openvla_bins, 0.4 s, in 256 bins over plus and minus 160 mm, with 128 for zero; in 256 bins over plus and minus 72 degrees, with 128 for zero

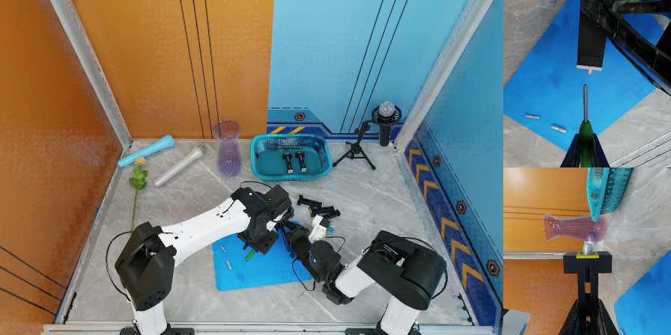R 96 171 888, -50 -59 63, 11 68 73, 16. L 19 222 837, 8 56 83, 78 48 -40, 11. Camera 900, 1 -64 -77

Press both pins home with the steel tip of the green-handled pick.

128 128 128 128 128 128 0 128 127 127 129 128 128 0
